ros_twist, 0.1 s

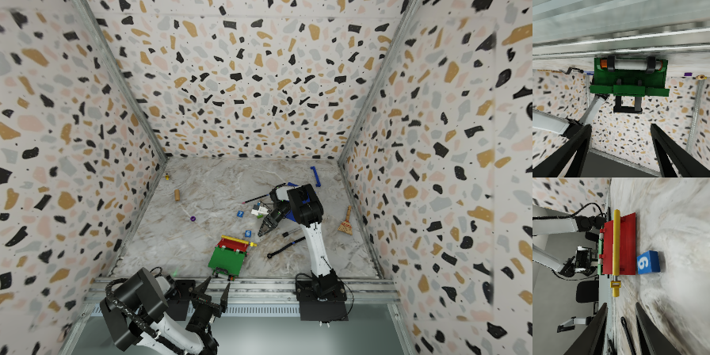R 220 -56 46, -67 67 -30, 36 -5 -93, 36. L 10 95 95, 91 -27 -31, 27 96 -5, 75. Camera -133 -52 872, 64 -3 -76, 0 -100 4

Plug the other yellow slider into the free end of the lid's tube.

right_twist: {linear: {x: 0.000, y: 0.000, z: 0.000}, angular: {x: 0.00, y: 0.00, z: 0.00}}
right_gripper: {position: 0.036}
left_twist: {linear: {x: -0.011, y: -0.012, z: -0.005}, angular: {x: -0.22, y: 0.21, z: 0.17}}
left_gripper: {position: 0.042}
